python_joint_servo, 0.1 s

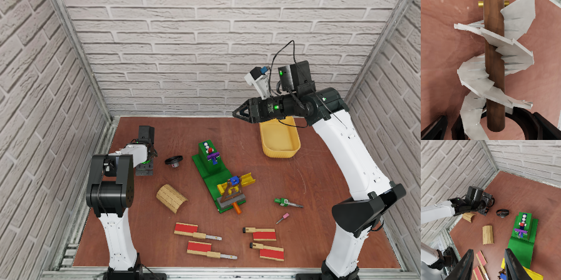R joints 26 107 131 -62 -32 10, 386 -20 397, 35 77 -54, 63 -62 -47, 38. L joints 0 116 74 -19 -16 -92, 471 350 39, 45 28 -85, 88 4 48, 93. Camera -131 70 901, 63 0 -77, 0 -100 0
right.servo_j([0.458, 1.873, 2.288, -1.090, -0.558, 0.171])
right.gripper.move(0.038)
left.servo_j([-0.003, 2.024, 1.284, -0.332, -0.285, -1.612])
left.gripper.move(0.093)

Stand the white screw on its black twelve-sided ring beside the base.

right.gripper.move(0.036)
left.servo_j([-0.008, 2.030, 1.295, -0.334, -0.287, -1.615])
